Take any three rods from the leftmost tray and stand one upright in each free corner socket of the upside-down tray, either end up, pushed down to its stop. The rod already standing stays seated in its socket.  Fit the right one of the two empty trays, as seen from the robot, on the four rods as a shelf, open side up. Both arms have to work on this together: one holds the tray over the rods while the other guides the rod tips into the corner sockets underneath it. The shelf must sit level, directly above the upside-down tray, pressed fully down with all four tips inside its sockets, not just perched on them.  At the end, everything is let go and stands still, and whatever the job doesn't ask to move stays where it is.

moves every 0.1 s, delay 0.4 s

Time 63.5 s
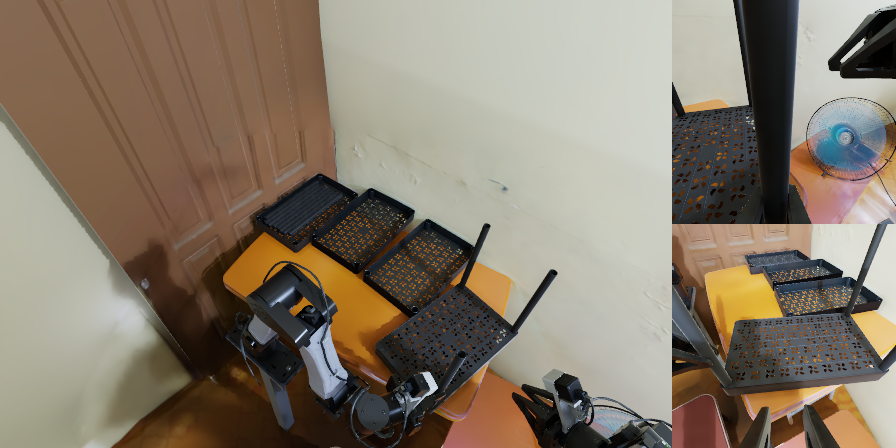C546 R591681318451535580585501552025 L557696323594507534534504406016

L501498499
hold
hold
hold
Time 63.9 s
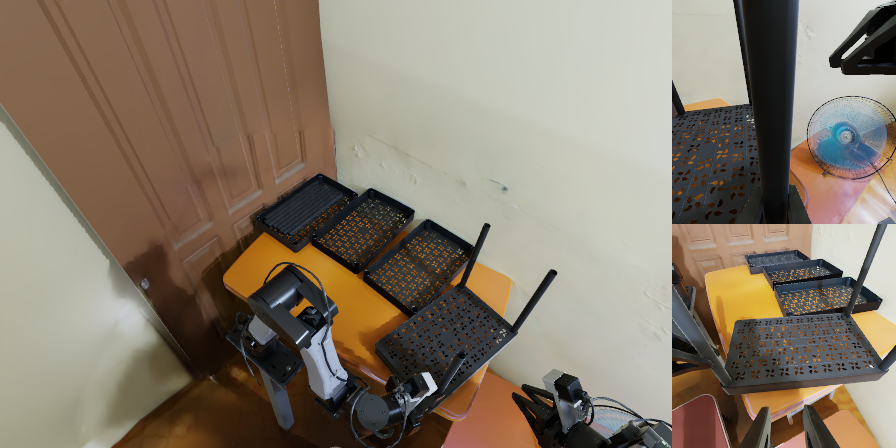C546 R591681318451535580585501552025 L557696323594507534534504406016

hold
hold
L500503499
L500506499
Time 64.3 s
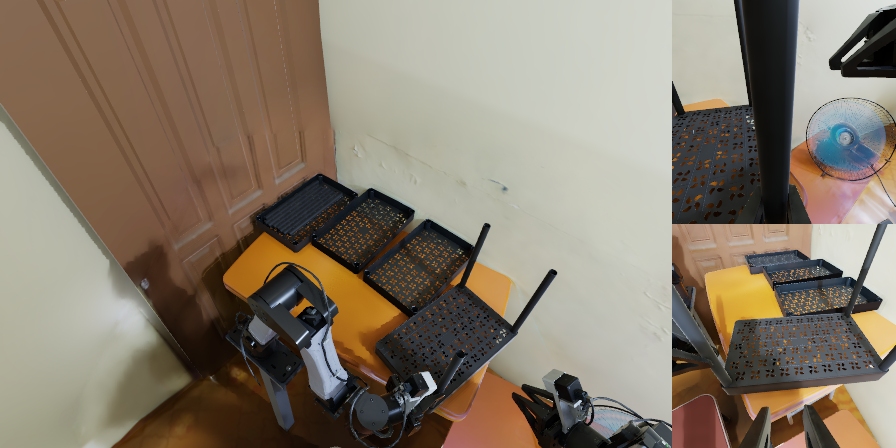C546 R591681318451535580585501552025 L557696323594507534534503406016

L500506499
L500507499
L500506499
L500505500
L500503500500500500535
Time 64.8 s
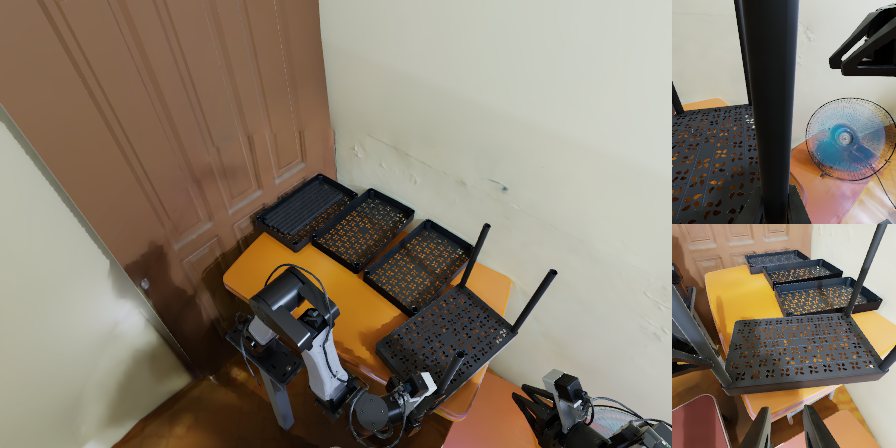C546 R591681318451535580585501552025 L557697323594506534534503406016

L500502500500500500535
L500502500500500501527
hold
hold
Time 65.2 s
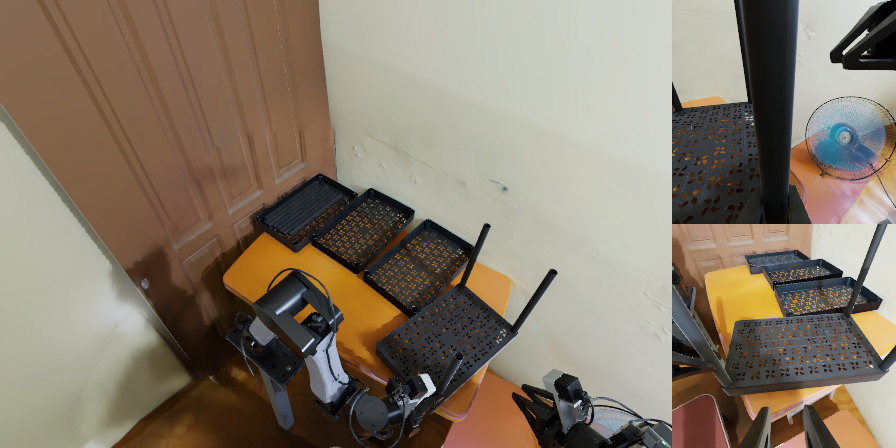C546 R591681318451535580585501552025 L557698323594506534534502406020

hold
hold
hold
hold
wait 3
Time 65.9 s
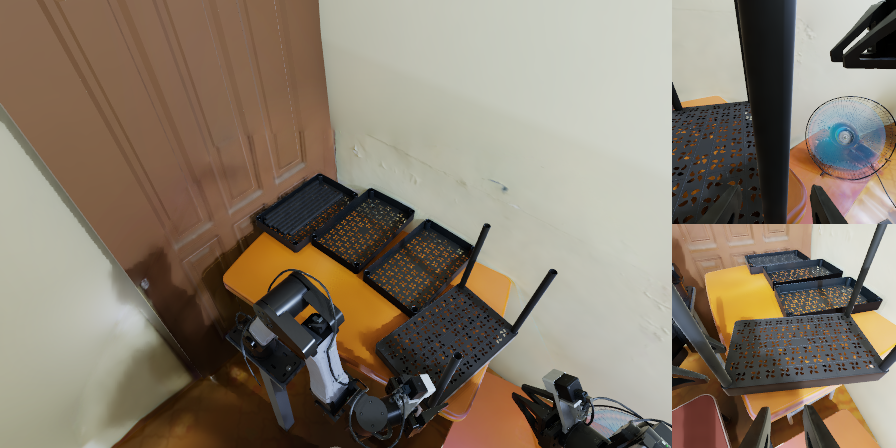C546 R591681318451535580585501552025 L557699323594506534534502406050

L500498499
L501498499
L501497499
L501498499
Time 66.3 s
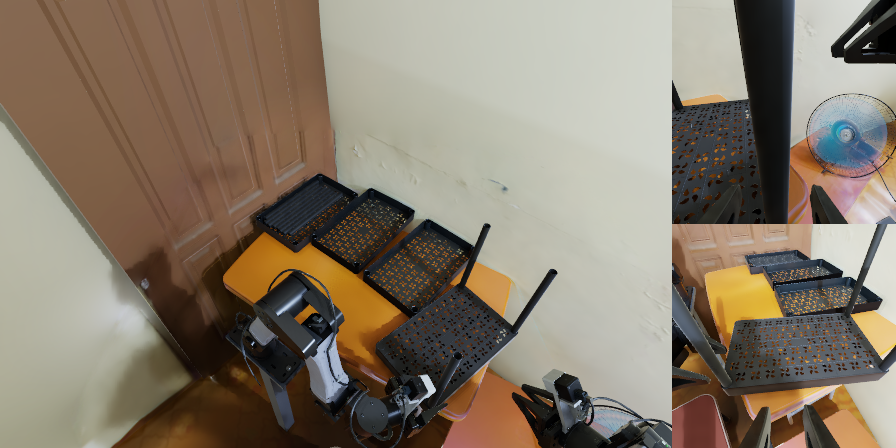C546 R591681318451535580585501552025 L557699323594507534534503406050

L501498499
L501498499
L501498499
L501498499
L501498499
L500498499
L500498499
L501498500
L501498499
L500498499
L500498499
L500498500
L501498500
L500498500
L500498500
L491509502501499506500
L482520504503497513500
L472520504502497517500
L465519506503497519500
L462516514502497521500
L462515521502497522500
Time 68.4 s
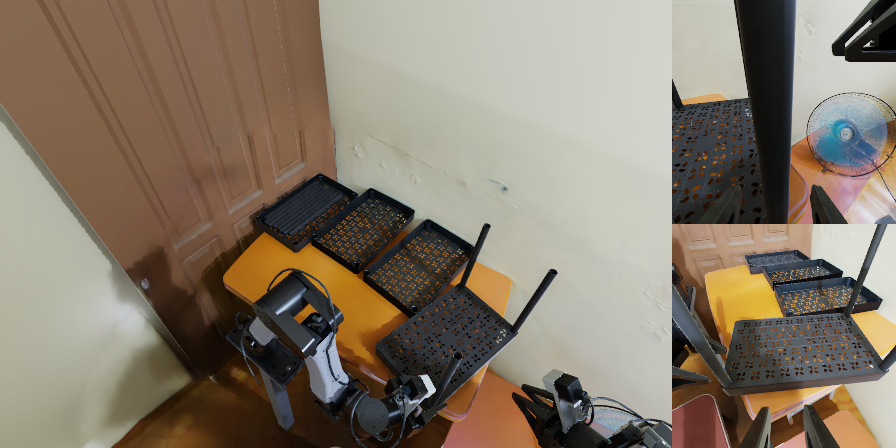C546 R591681318451535580585501552025 L557700323594509534534503406050

L461515530501497524500
L459516535499498526500
L458516545498499527494
L456517554497499527494
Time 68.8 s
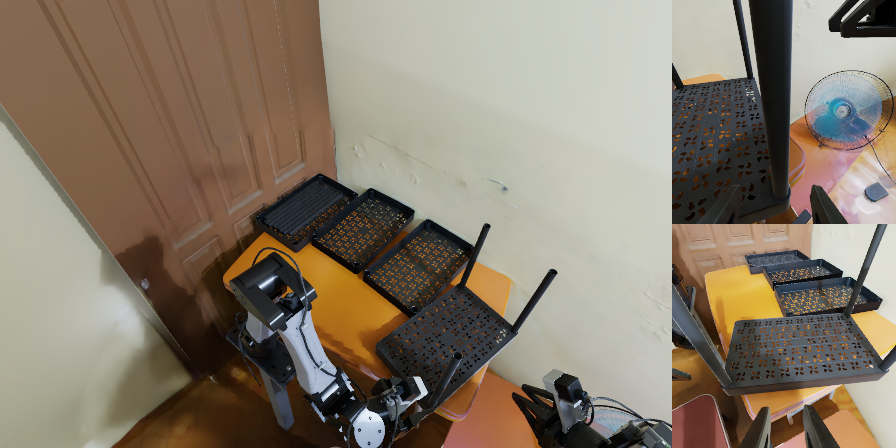C546 R591681318451535580585501552025 L549700321592523532532504405050

L455522565498498527494
L455525567498499528500
L456527564498501527500
L456527560498504527500
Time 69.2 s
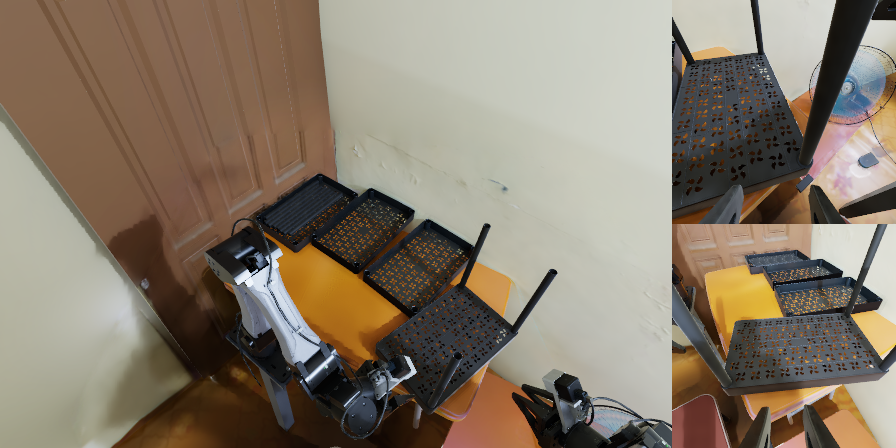C546 R591681318451535580585501552025 L540697328587541528531500405046

L458526556497507525500
L461524552496508524500
L465522549496508522495
L468520545495509520495
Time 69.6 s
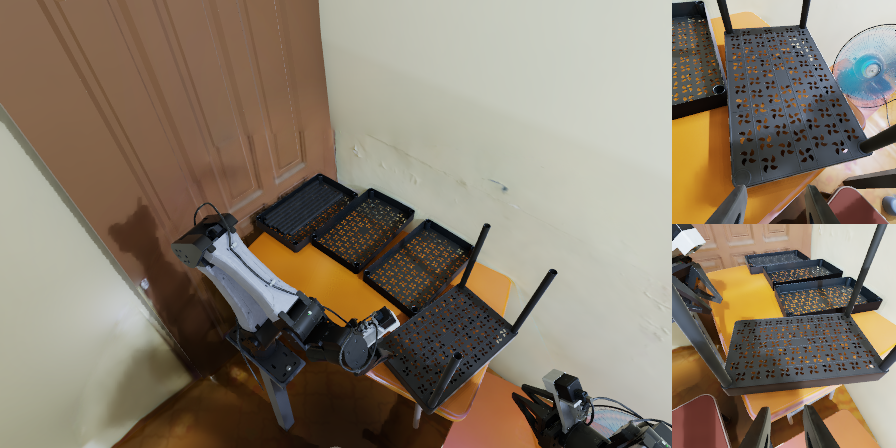C546 R591681318451535580585501552025 L529696352576559527538494408043

L470516544495509518495
L474507544495508515500
L475503549495506514500
L473505555494504516500
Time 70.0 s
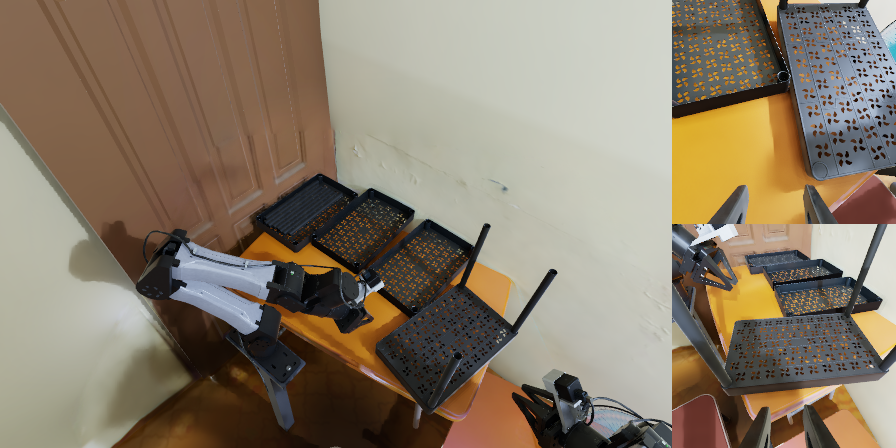C546 R591681318451535580585501552025 L519698374564572527545493411038

L468511558491501519500
L465512558490499519500
L465511555489499519494
L463510554488498519494
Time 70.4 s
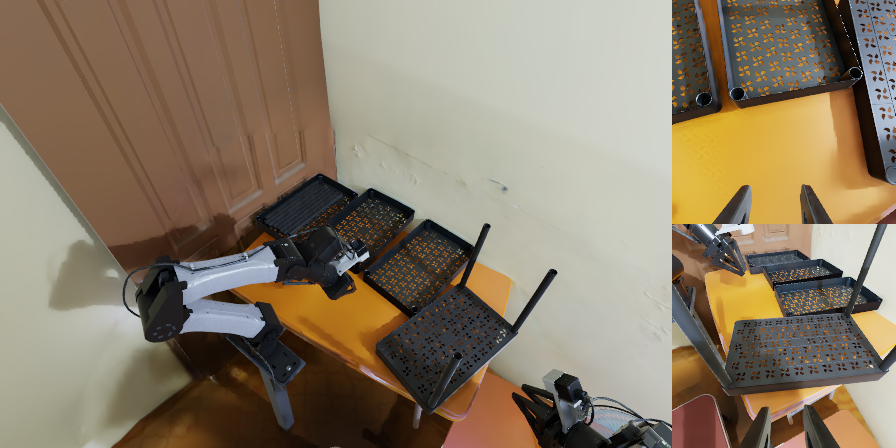C546 R591681318451535580585501552025 L511697392555579529552495415036

L463510552486497519495
L460512550484496519500
L457513547482496520500
L455514545481495521500
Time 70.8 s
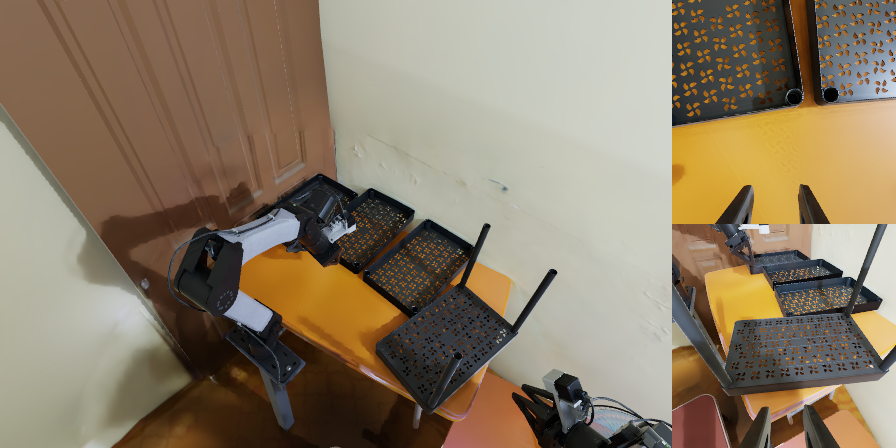C546 R591681318451535580585501552025 L500699416536590526563498422032

L456514543480495521500
L457515540479495521500
L462519535479496519495
L466523531479497516495
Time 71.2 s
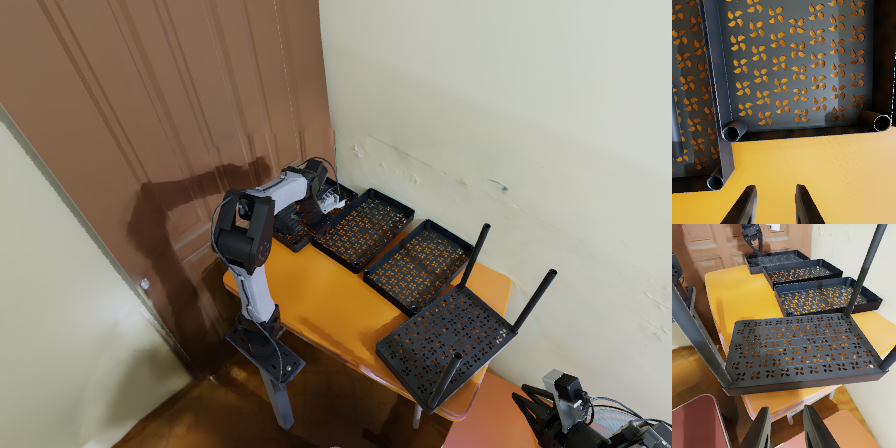C546 R591681318451535580585501552025 L491699439521596520570500428029

L475532521479498512500
L482540513479500510500
L488544505481501507500
L492543503484501505500
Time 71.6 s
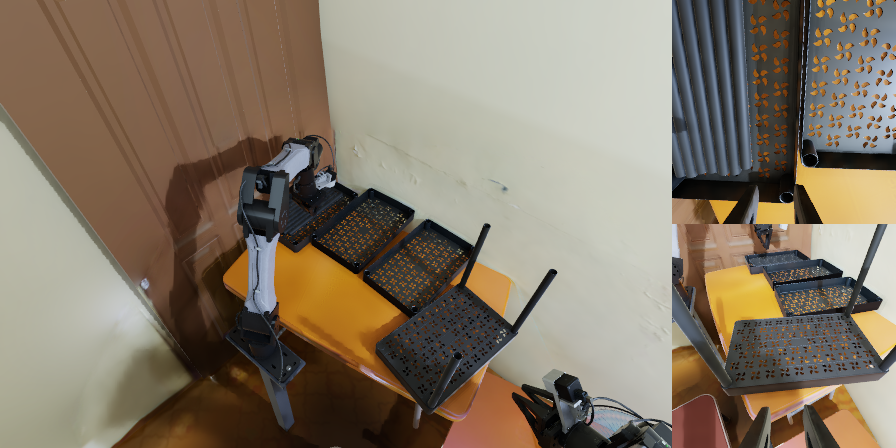C546 R591681318451535580585501552025 L482699463505599512576504435024

L491533495487501505500
L490523489488501504500
L489517484489501504500
L489516485490501504500
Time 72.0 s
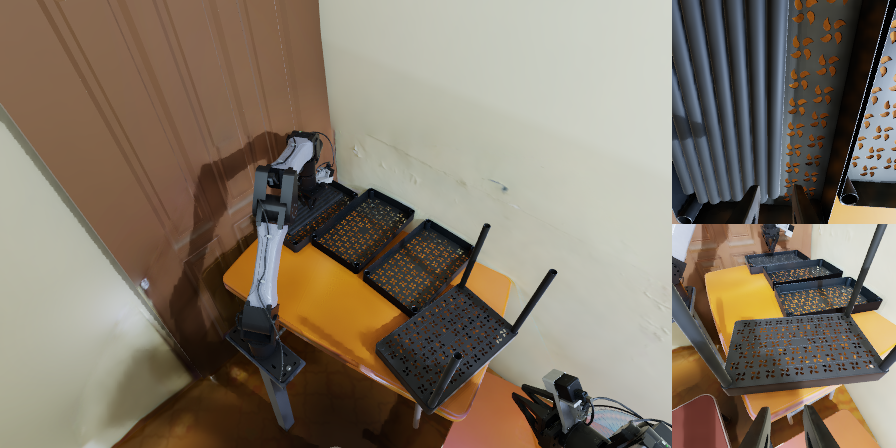C546 R591681318451535580585501552025 L481708474501600504577502436024

L489518485489501504500
L489518485489501504500
L490517486490501504500
L493512490493501503500
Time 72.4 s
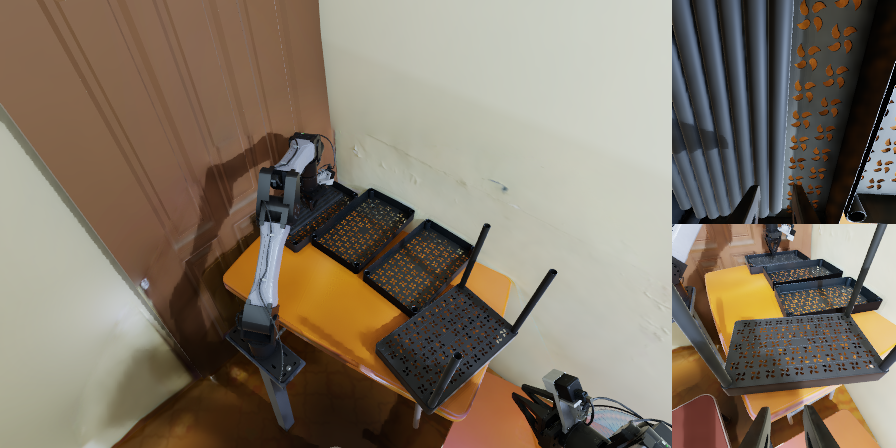C546 R591681318451535580585501552025 L481709475501600503577501436024

L496504494497501501500
L499500497
hold
hold
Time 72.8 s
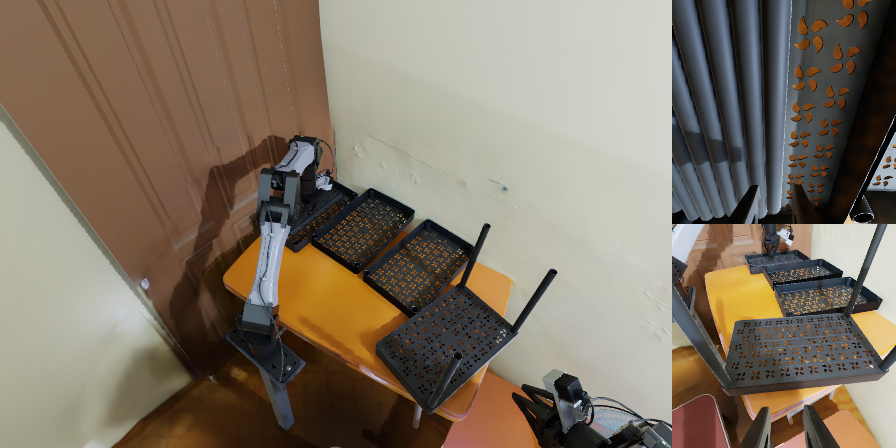C546 R591681318451535580585501552025 L479713472498600496576499435024

hold
hold
hold
L501497501
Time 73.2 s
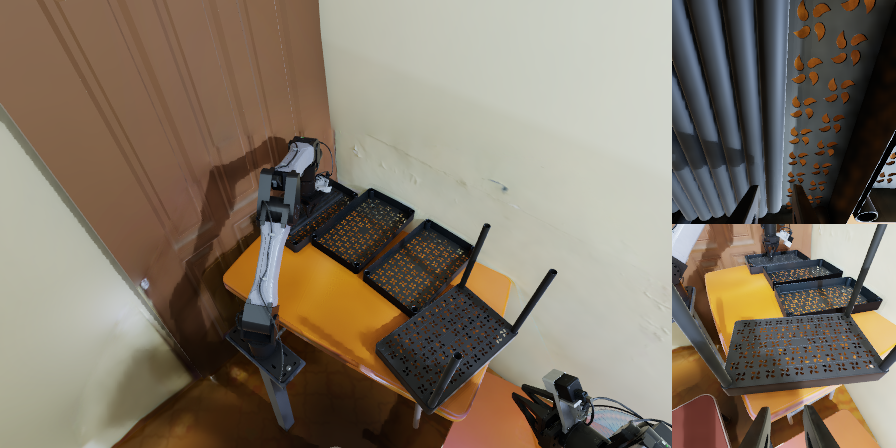C546 R591681318451535580585501552025 L478714472498600494576498435024

L501497502
L501497502
L501504505503500499500
L501510508504500499500
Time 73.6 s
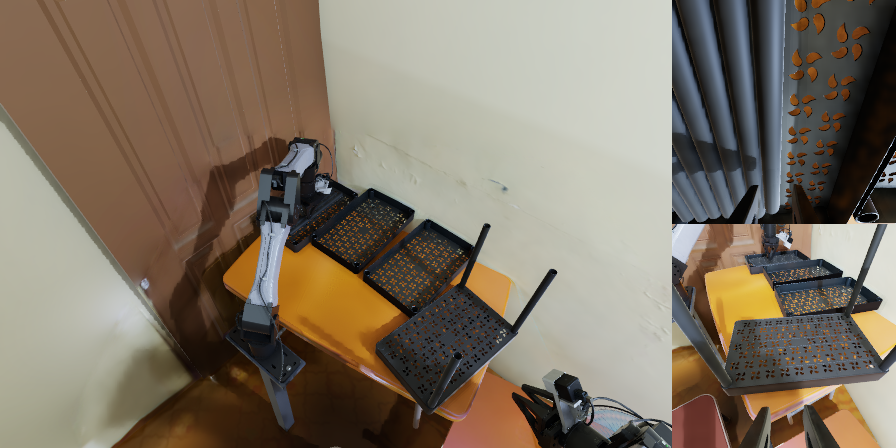C546 R591681318451535580585501552025 L478715471497600493576497435024

L501509509505500499500
L502506510505500499500
L503506509504500499500
L503503508503500499500
L504504508
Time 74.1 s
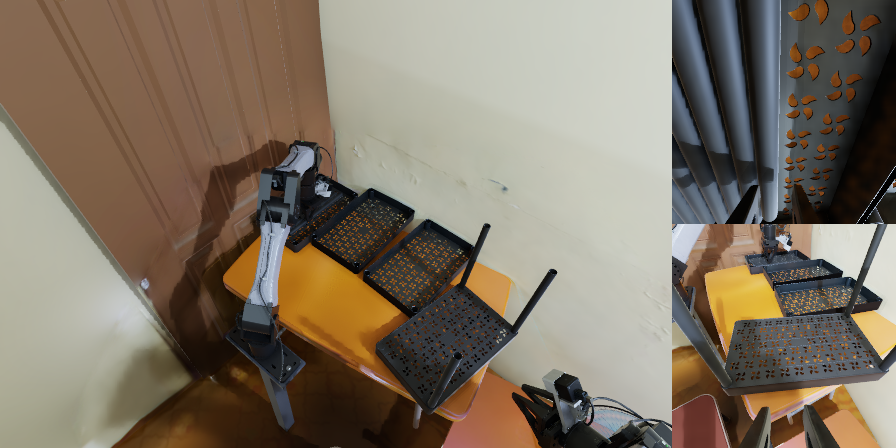C546 R591681318451535580585501552025 L478718470497600491576497435024

L505506508
L507508509
L508510510
L510512510
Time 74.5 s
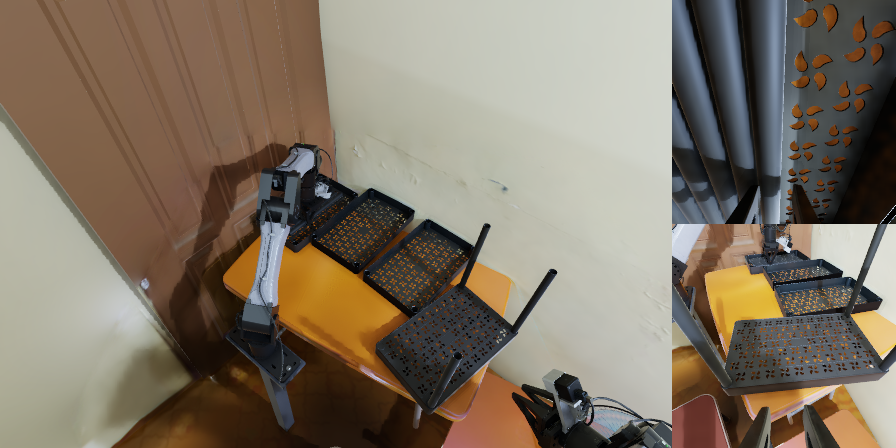C546 R591681318451535580585501552025 L478720471497600492576497435024

L510514510
L510513509
L508512509
L508512510
L508512509
L507512510
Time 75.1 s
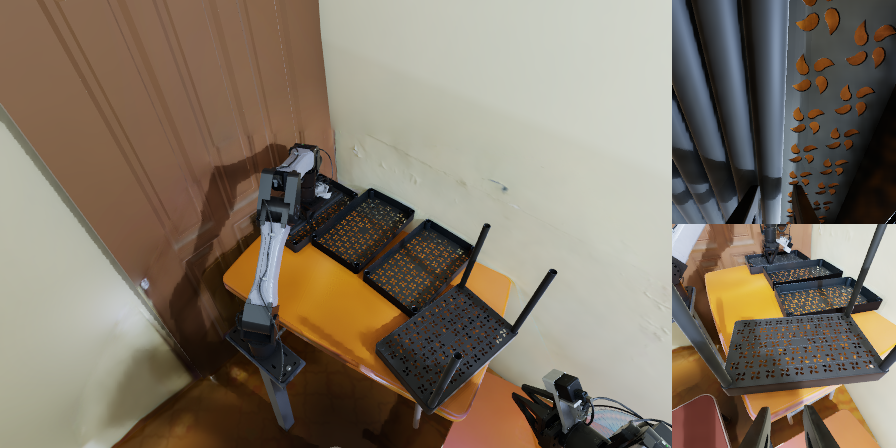C546 R591681318451535580585501552025 L478720471497600493576497435024

L508512509
L507512508
L504510505
L503506505
L501500504
L501499503
L501499503
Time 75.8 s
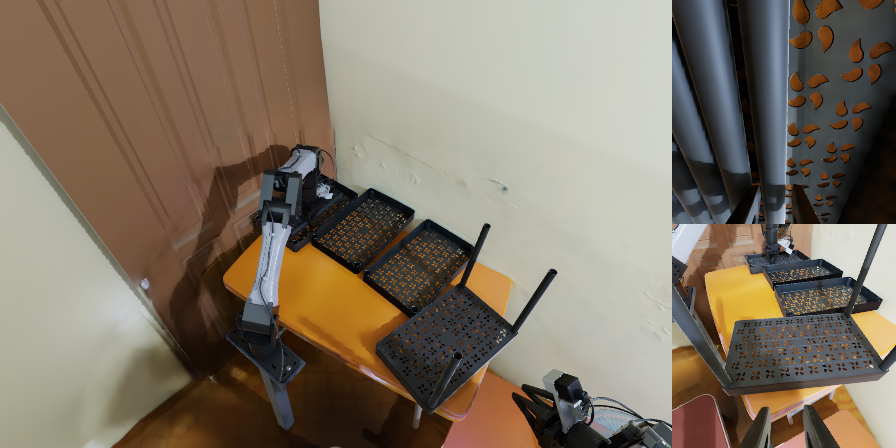C546 R591681318451535580585501552025 L479722472498600493575497434024

L501499503
L500499502
hold
hold
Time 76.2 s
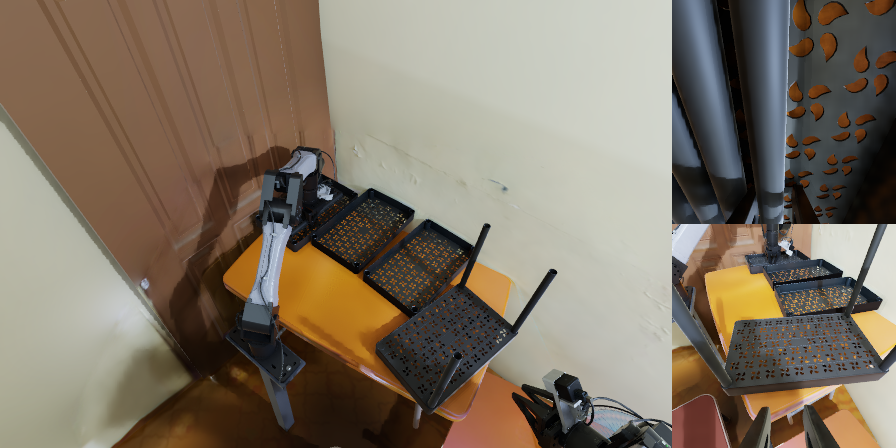C546 R591681318451535580585501552025 L480723472498600493576497435024

hold
hold
hold
hold
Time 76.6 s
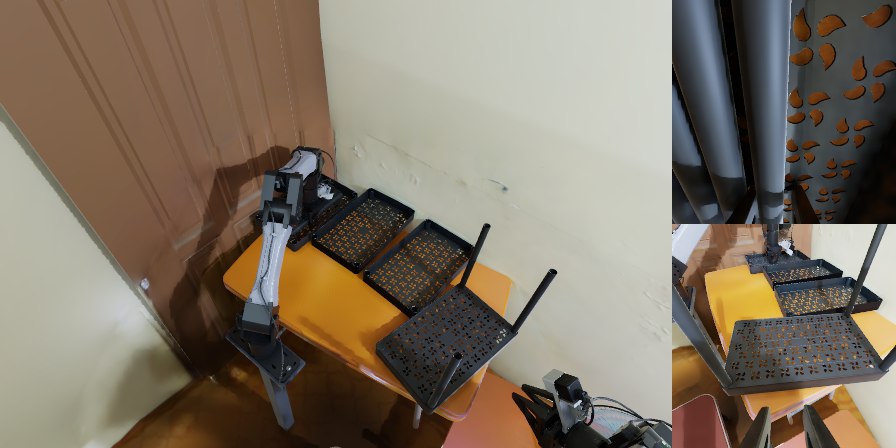C546 R591681318451535580585501552025 L480723473498600495576498435024

L500499499499500501476
L500499499499500501476
L500499498499500501485
L499501495498500501485
L499501494497500501485
L500492491497501499490
L501483488497501498490
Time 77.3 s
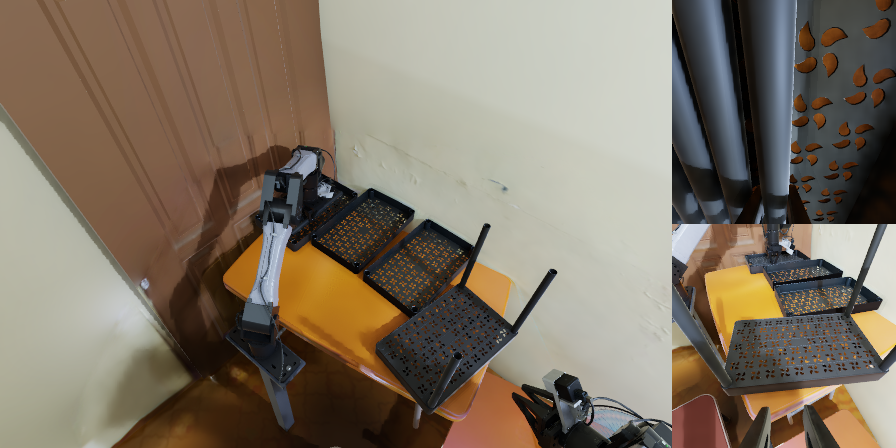C546 R591681318451535580585501552025 L480723475498600496576499435016

L503466494501501495490
L506450502507501492490
L512437508516501486490
L518427511523502482490
L524419498528503478490
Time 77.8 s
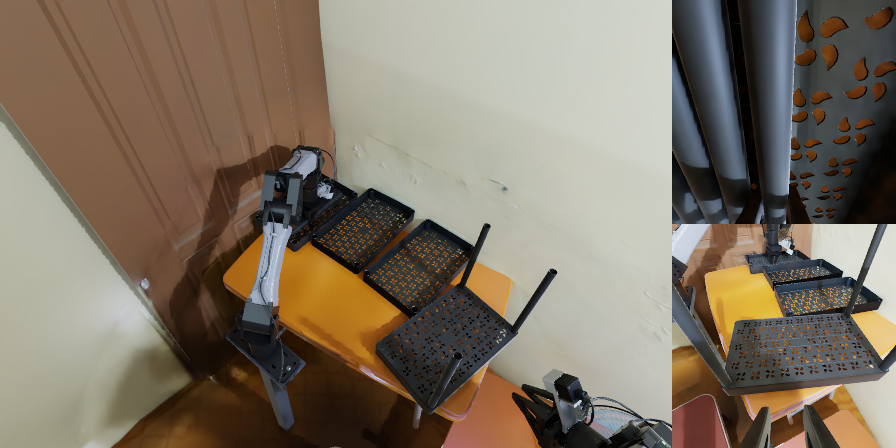C546 R591681318451535580585501552025 L480723473497600494576498435016

L528417490531503475490
L532423474530503474490
L535427469531503474490
L541435464531502473490
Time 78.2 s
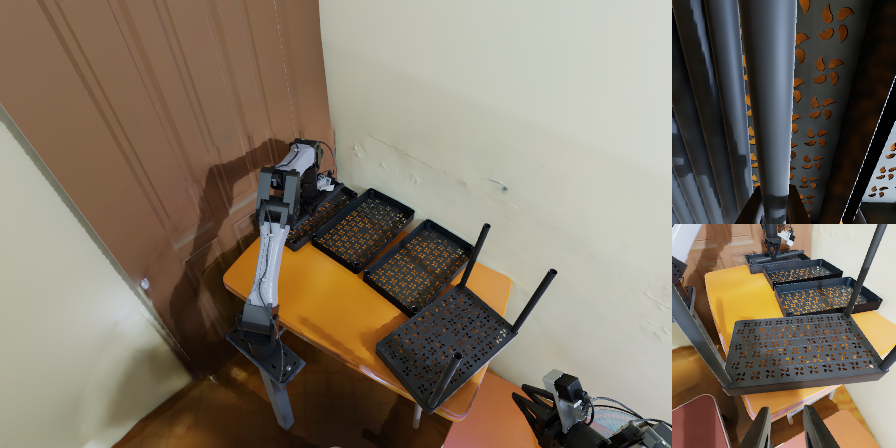C546 R591681318451535580585501552025 L482712473505600502576498435016

L545440461531502472490
L546446460531501471490
L545448460531500471490
L544451461531498471490
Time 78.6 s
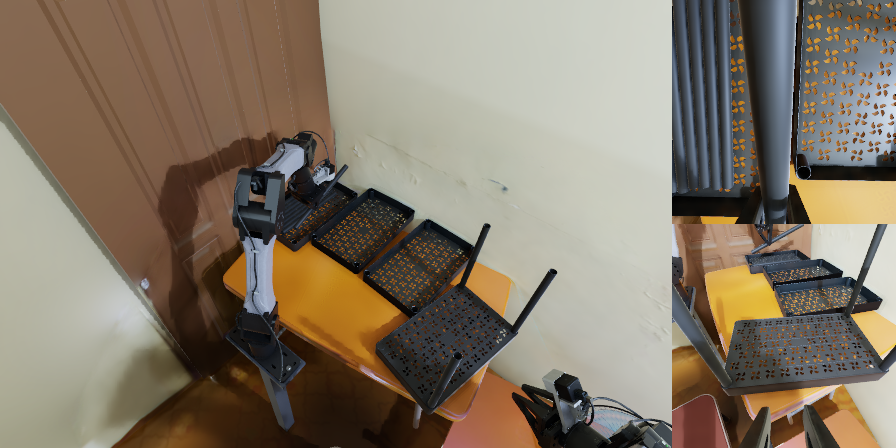C546 R591681318451535580585501552025 L487694459522595523575498434016

L543451461532497471490
L538452462532495471490
L532452463532492472490
L526453464531489472490
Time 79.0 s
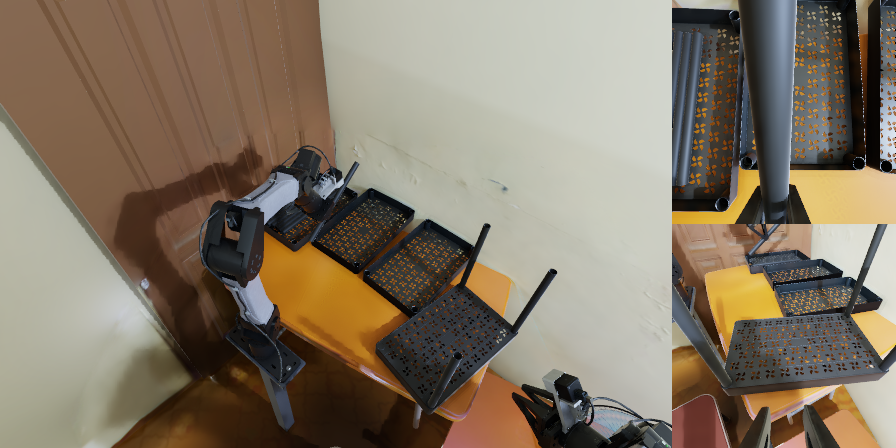C546 R591681318451535580585501552025 L498685440540581542574498433016

L521456463530487472490
L516458461528485470490
L511460460526484468490
L511460455521486465490
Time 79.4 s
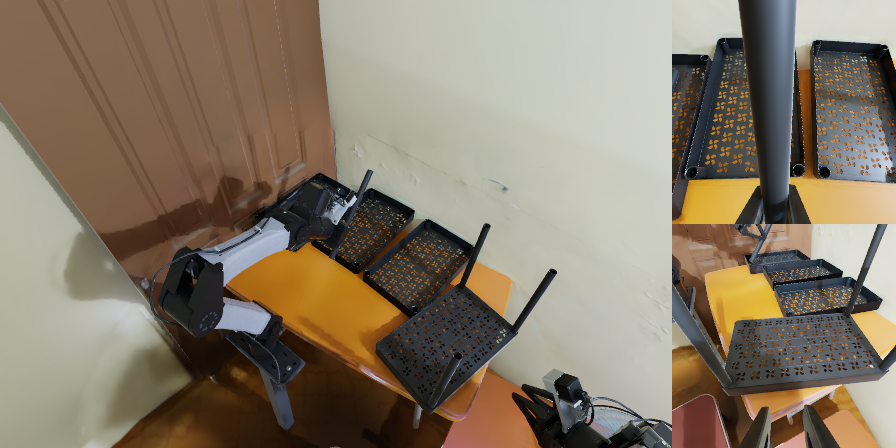C546 R591681318451535580585501552025 L510681421555561557572499431016

L510459452517487461490
L511465448511490463490
L510473447506493465490
L508489453502495474490
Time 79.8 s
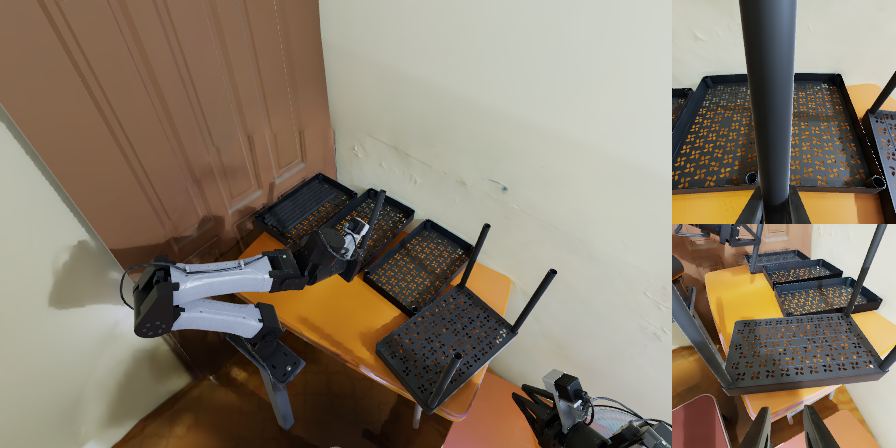C546 R591681318451535580585501552025 L520678400565537567570504429016

L506502458500497481490
L500506469499497487490
L497509476498498491490
L495507482497499493490
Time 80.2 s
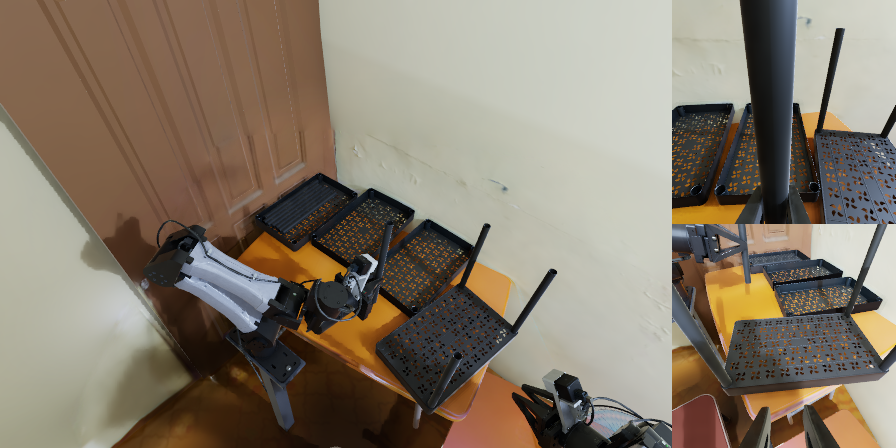C546 R591681318451535580585501552025 L529676377575512565566501425016

L496509485498501496490
L497503493498500496490
L497497500497499494490
L496493504496497493490
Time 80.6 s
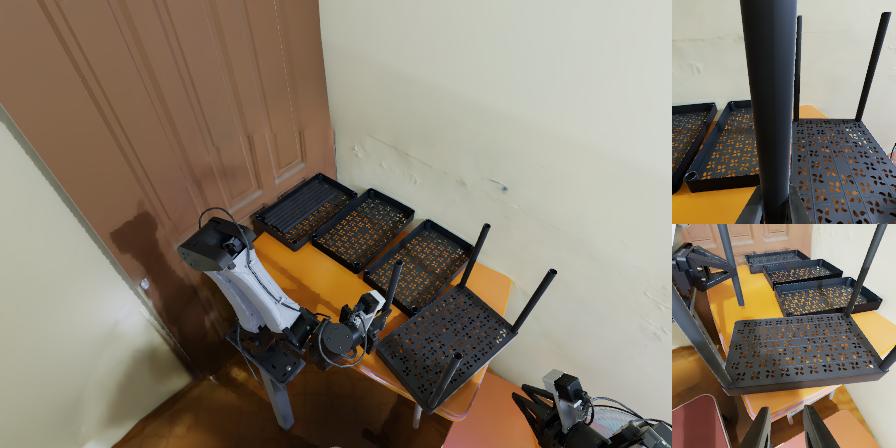C546 R591681318451535580585501552025 L532684363578508563562506422016

L496492504496497493490
L495493504497498494490
L496493504497498494490
L496494503497499495490
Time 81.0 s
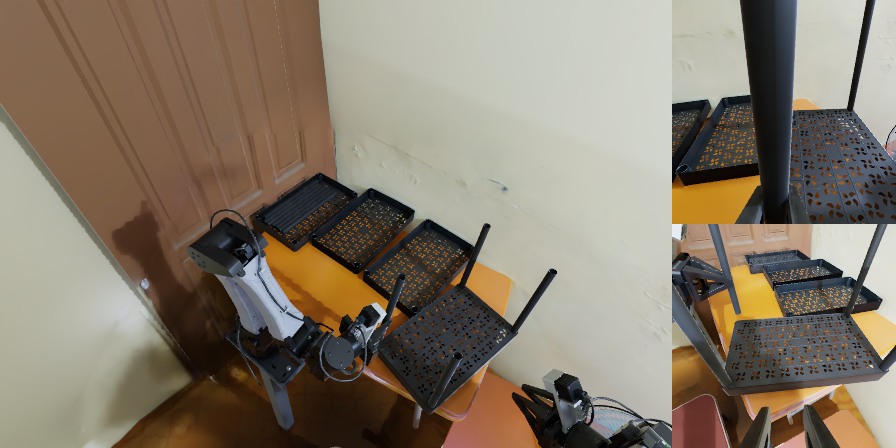C546 R591681318451535580585501552025 L532687359579508561560509421016

L498495502498499496490
L499495501498499497490
L499496501
L499498500
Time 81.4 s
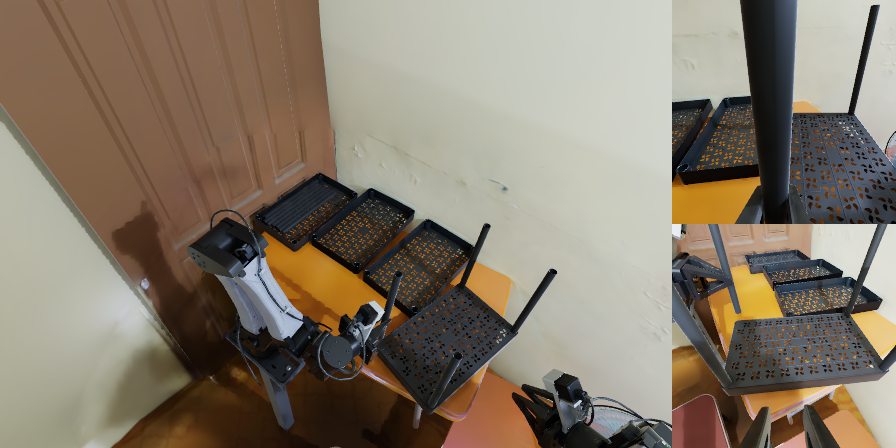C546 R591681318451535580585501552025 L532687360578507562562505422016

hold
hold
hold
hold
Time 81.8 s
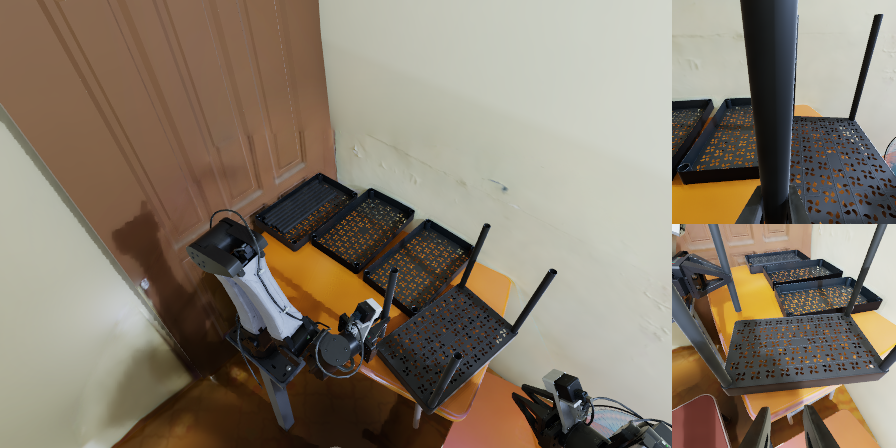C546 R591681318451535580585501552025 L531686360578506563563502422016

L500506497
L500510494
L500512494
L500513496
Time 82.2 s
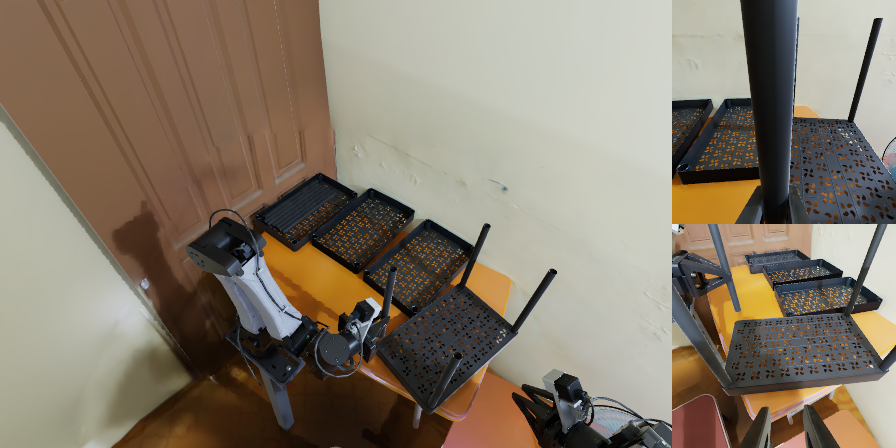C546 R591681318451535580585501552025 L531685360578505563563501422016

L500511498
L500511498
L500509499
L500508500
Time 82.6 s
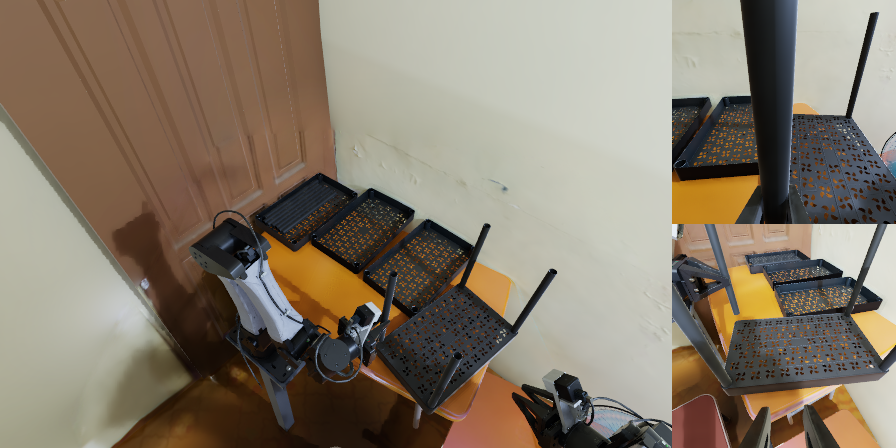C546 R591681318451535580585501552025 L531687359578506562562502422016

L500509500
L500510500
L500508500
L500504500
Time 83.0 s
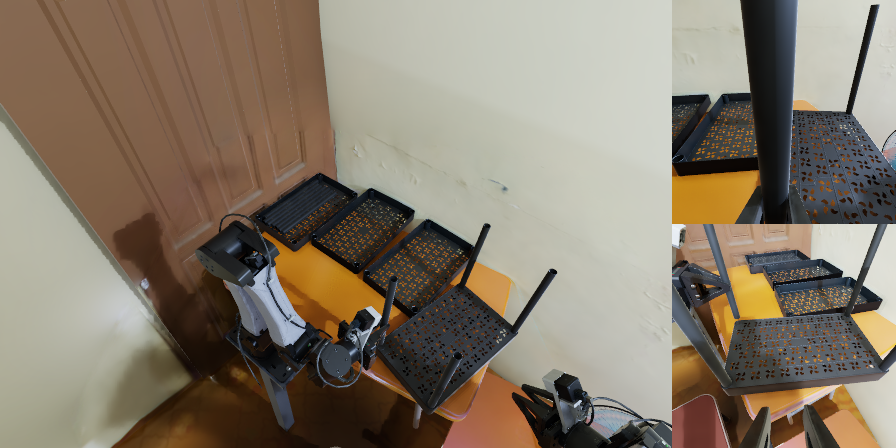C546 R591681318451535580585501552025 L531690358578506562562502422016

L500503500
L499503501
L499504501
L499503501
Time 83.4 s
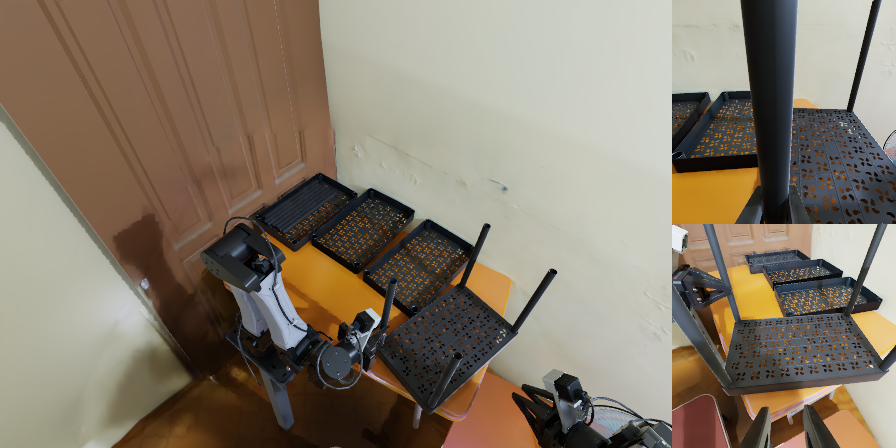C546 R591681318451535580585501552025 L531692358578506562562502422016

L500502500
hold
hold
hold
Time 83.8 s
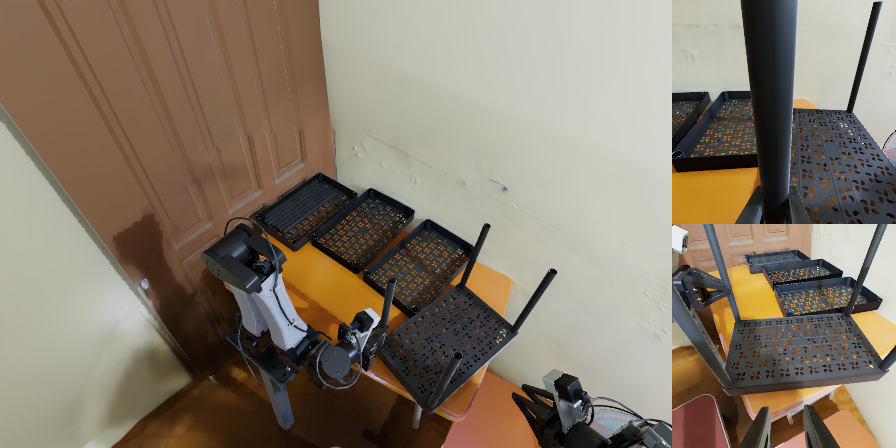C546 R591681318451535580585501552025 L531692358578506563563502422016

hold
L500500499
L501500498
hold
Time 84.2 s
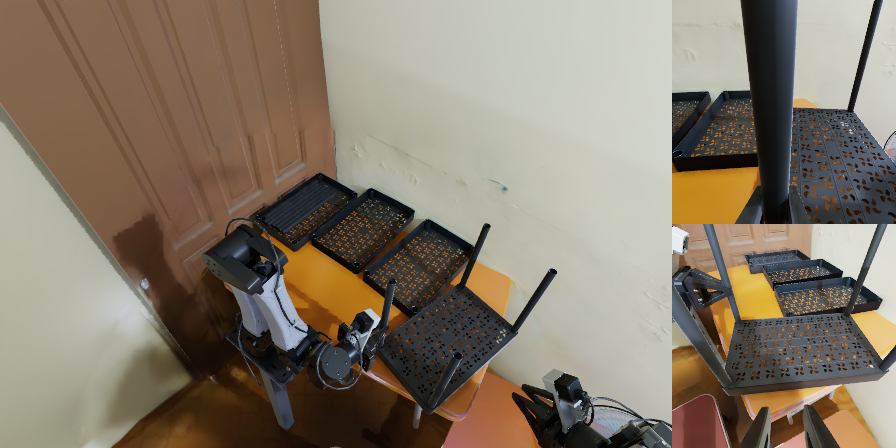C546 R591681318451535580585501552025 L531692358578506563563502422016

hold
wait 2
L501502499
L501505499
L501505499
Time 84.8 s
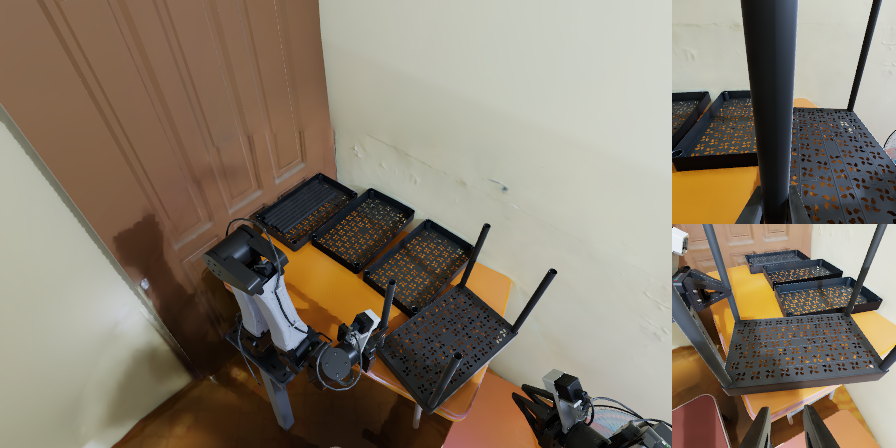C546 R591681318451535580585501552025 L531693358578506563563502422016

L501504500
L501506500
L501506499
L501506499
L501505499500503502490
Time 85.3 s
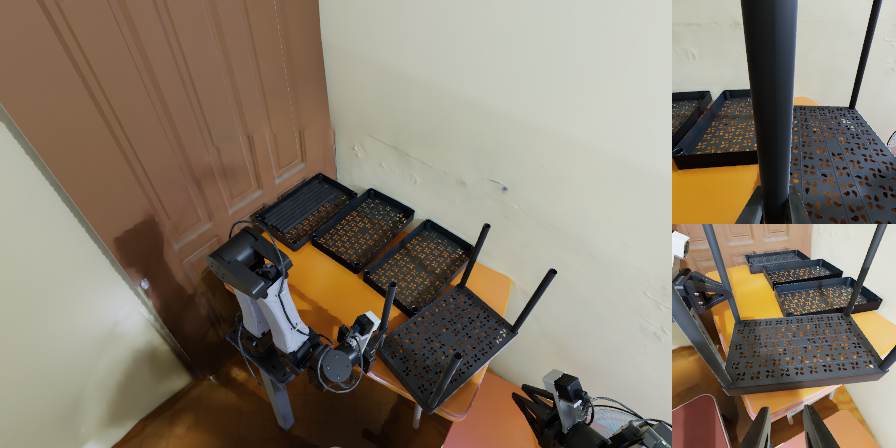C546 R591681318451535580585501552025 L531694358577506563563503423016

L501503499500503502490
L501503499500503502490
L501503499500503502490
L501502500
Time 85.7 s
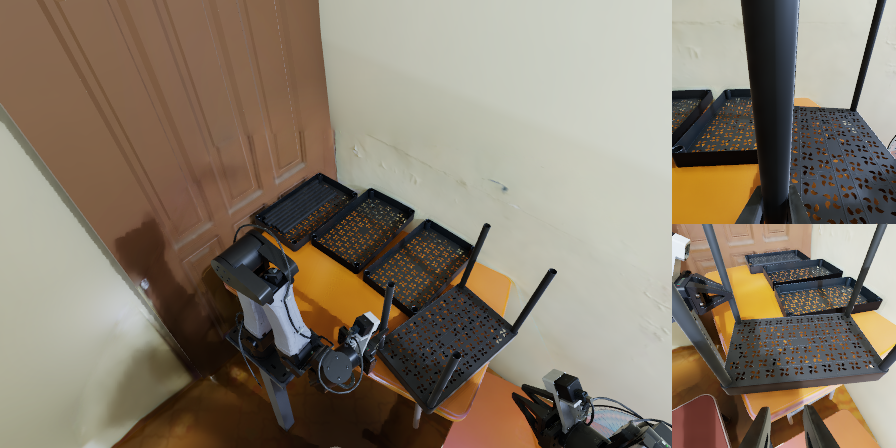C546 R591681318451535580585501552025 L531695358576505564564502423016

hold
hold
hold
hold
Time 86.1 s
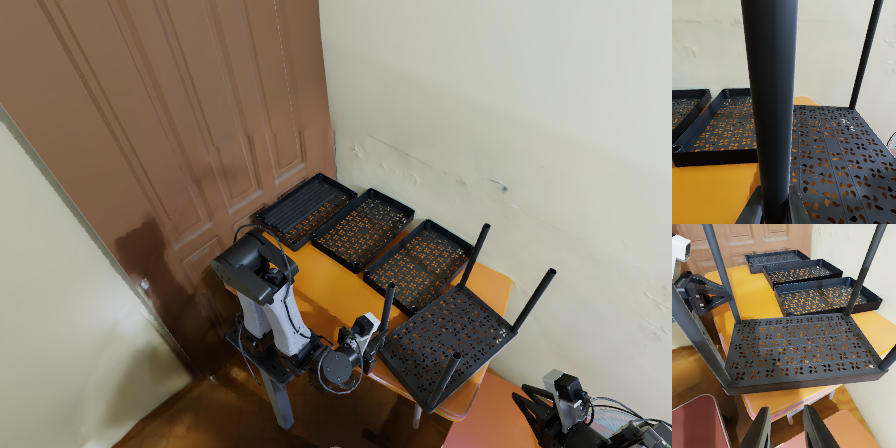C546 R591681318451535580585501552025 L531695358577505563563502423016

hold
hold
hold
hold
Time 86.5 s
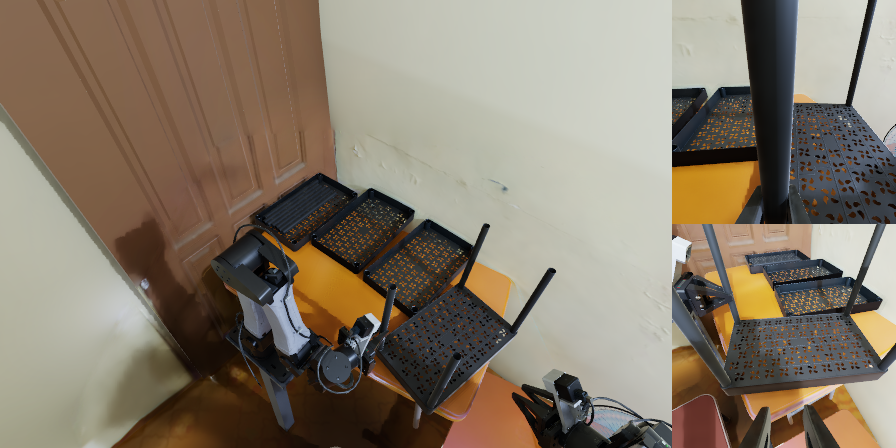C546 R591681318451535580585501552025 L531696357578506562562502421016

hold
L500503500
L500506500
L500507500
L500510500
L499510500
L499509501
L499505501499499498535
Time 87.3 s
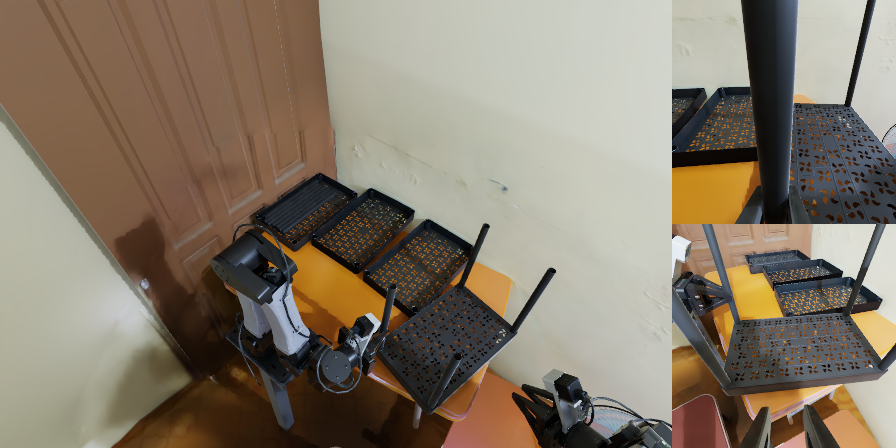C546 R591681318451535580585501552025 L531696357579506561561503421016

L500503500499499498535
L500502500499499498527
L500502500
L499502501
